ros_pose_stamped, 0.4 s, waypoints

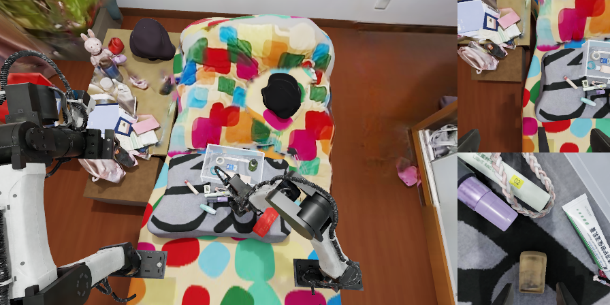R 236 -32 39, 11 16 -98, 70 -71 -3, 35. L 276 352 478, 45 -1 -89, -1 -100 0, 94. Camera 26 17 1016, 41 1 -91, 5 -100 1
right_pose: {position: {x: 0.2356, y: -0.0316, z: 0.0387}, orientation: {x: -0.921, y: -0.377, z: -0.083, w: 0.052}}
right_gripper: {position: 0.0355}
left_pose: {position: {x: 0.2763, y: 0.3524, z: 0.4776}, orientation: {x: 0.972, y: -0.002, z: 0.234, w: 0.002}}
left_gripper: {position: 0.0940}

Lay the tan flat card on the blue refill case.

right_pose: {position: {x: 0.2357, y: -0.0277, z: 0.0246}, orientation: {x: -0.932, y: -0.348, z: -0.085, w: 0.047}}
right_gripper: {position: 0.0444}
left_pose: {position: {x: 0.2761, y: 0.3523, z: 0.4777}, orientation: {x: 0.972, y: -0.002, z: 0.234, w: 0.002}}
